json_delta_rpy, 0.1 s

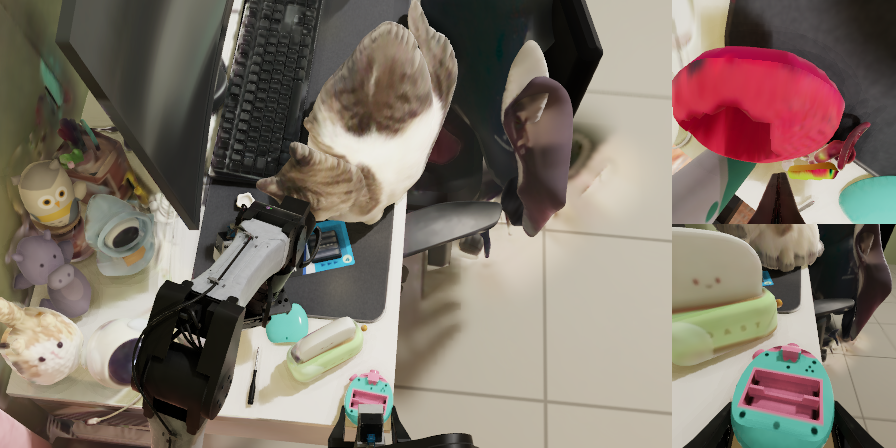R 158 -51 13, 95 -11 -30, -12 -99 0, 69. L 308 129 32, -13 38 -91, 22 -89 -40, 2. Camera -115 27 1219, 43 -5 -90, -11 -99 0

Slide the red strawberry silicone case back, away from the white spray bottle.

{"right": {"grip": 0.66}, "left": {"position": {"x": -1.1, "y": -7.5, "z": 4.8}, "rotation": {"roll": -2.7, "pitch": 0.3, "yaw": -1.3}}}
